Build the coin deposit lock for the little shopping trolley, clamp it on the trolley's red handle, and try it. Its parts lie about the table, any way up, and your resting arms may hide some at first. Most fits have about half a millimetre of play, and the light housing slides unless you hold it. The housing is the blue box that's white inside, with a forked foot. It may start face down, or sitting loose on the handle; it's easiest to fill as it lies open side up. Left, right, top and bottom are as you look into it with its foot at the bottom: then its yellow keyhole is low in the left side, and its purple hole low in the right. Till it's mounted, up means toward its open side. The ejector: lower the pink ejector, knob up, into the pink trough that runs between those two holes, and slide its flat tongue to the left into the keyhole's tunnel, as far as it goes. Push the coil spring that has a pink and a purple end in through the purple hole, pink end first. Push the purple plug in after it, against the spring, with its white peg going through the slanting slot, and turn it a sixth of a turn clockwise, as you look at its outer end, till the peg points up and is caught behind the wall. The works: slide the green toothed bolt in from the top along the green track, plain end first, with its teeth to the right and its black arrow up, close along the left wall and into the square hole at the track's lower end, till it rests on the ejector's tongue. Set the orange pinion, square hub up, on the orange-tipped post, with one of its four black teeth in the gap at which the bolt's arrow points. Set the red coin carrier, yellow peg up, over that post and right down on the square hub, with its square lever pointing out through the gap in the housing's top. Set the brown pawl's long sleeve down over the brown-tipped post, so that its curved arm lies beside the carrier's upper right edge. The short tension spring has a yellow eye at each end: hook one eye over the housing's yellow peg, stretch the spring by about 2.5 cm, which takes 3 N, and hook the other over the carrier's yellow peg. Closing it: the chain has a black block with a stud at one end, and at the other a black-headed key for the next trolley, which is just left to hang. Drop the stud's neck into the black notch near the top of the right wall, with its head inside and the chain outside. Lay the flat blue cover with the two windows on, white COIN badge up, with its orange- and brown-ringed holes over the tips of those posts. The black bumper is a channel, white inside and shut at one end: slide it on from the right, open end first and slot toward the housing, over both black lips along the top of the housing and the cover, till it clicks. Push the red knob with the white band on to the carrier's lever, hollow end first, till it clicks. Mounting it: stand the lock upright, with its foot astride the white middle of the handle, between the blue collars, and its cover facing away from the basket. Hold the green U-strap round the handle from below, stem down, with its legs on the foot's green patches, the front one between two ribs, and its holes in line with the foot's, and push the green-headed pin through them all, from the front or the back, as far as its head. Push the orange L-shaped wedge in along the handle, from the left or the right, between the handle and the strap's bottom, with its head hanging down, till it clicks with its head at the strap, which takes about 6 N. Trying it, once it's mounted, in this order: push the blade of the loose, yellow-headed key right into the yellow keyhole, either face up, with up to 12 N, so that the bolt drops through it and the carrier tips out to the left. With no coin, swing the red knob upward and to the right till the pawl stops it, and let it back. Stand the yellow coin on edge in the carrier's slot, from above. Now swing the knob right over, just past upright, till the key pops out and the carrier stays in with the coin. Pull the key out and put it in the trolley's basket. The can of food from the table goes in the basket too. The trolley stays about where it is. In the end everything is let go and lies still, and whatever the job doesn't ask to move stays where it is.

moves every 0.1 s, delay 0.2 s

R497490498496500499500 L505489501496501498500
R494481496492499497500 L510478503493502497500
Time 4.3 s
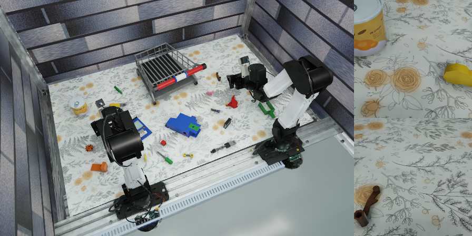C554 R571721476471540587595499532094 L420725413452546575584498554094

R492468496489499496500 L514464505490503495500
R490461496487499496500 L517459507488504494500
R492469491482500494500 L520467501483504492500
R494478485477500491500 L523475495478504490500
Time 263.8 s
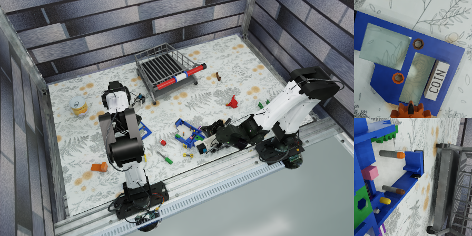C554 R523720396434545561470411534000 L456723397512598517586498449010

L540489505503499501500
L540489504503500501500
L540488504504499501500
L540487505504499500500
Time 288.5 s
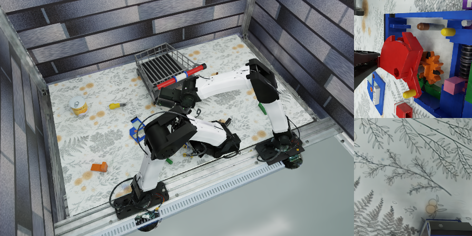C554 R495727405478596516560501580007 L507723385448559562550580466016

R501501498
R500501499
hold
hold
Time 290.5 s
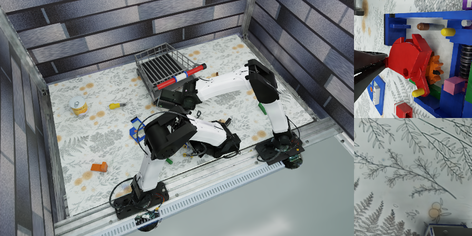C554 R495729404476596516559501581007 L507723385448559562550580466016

R500509501
R500509501
R500507501
R500503501
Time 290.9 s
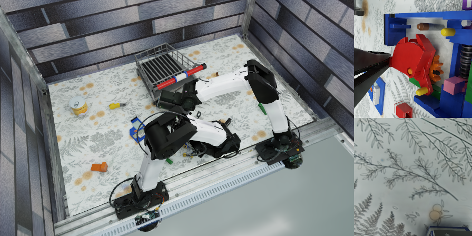C554 R494731404477596515559501581007 L507723385448559562550580466016

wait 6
R500500500
hold
hold
hold
R500499497500498501500
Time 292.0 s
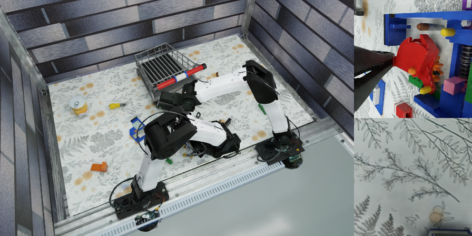C554 R494731405477596516560501580007 L507723385448559562550580466016

R500498495499497501500
R498498491499489501500
R497497489500483501500
R497497489500483501500
R498497488499483501500
R498497488499483501500
R499498492499488501500
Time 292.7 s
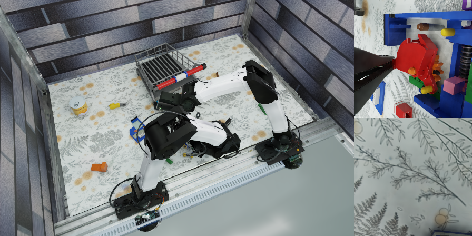C554 R494731403476596514551500586007 L507723385448559562550580466016

R500500497500493500500
R500500498499495500500
R500499498499496500500
R500499498499496500500
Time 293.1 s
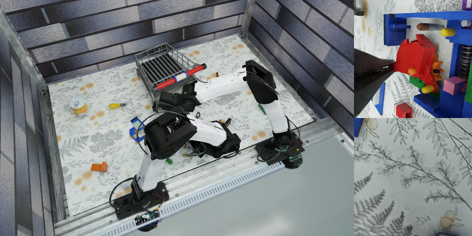C554 R493731403476596512545500589007 L507723385448559562550580466016

R500499498499497500500
R501499498499497500500
R500499498499497500500
R501499498
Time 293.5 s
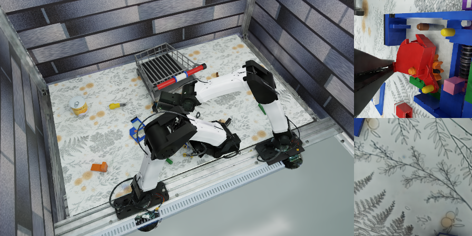C554 R493731402475596512544500590007 L507723385448559562550580466016

R501499498
hold
hold
hold
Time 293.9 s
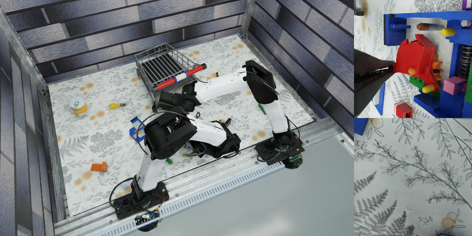C554 R493731402475596511542500591007 L507723385448559562550580466016

R501499500500500500505
R501499500500500500505
hold
hold
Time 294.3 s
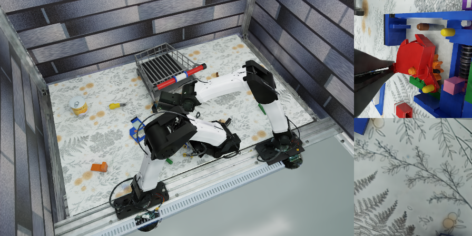C554 R493731402475596511542500591011 L507723385448559562550580466016

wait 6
R504487498
R507476497
R512465506501503502500
R515455514502506503500
R515451521503508505500
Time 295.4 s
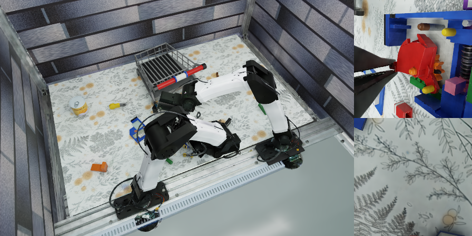C554 R495730402477597511542500591011 L507723385448559562550580466016

R518459531504512506500
R521467539506514506500
R523474543507516506500
R517481533506513505500
